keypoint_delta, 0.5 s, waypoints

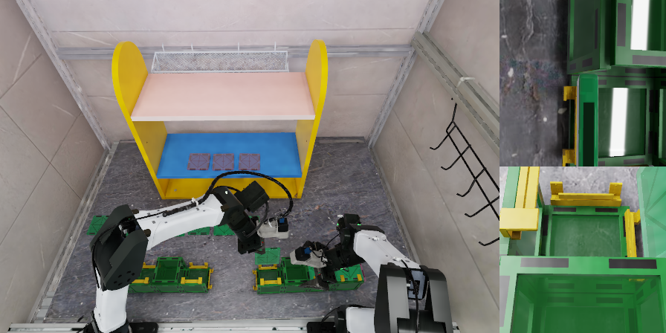R 141 810 282, -74 67 -3, -5 0 100, 81. L 29 780 331, 44 88 -19, 5 -23 -97, 6. Camera 888, -1 77 64, 100 1 0

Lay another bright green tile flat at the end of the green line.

R500500500500500513501500487 L529500544513497621514472609
